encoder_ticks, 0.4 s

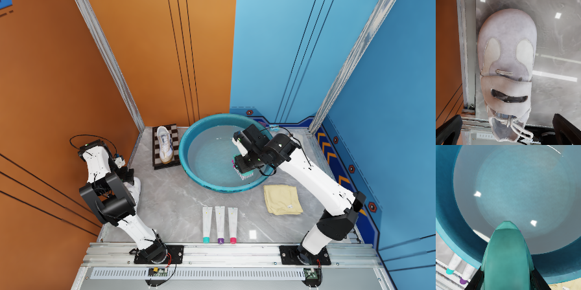R joints 47 96 112 -77 6 18, 276 -35 278, 39 27 -88, 47 -88 -6, 45. L joints 37 104 93 -82 -2 25, 255 504 130, -9 -2 -100, 20 -98 0, 96. Camera -124 57 882, 64 1 -77, 1 -100 0
2580,3143,3328,1172,2116,2249,45,2464,3226,3109,1120,2025,2330,96

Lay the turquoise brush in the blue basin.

2551,3342,3519,1132,2144,2336,0,2464,3226,3109,1120,2025,2330,96
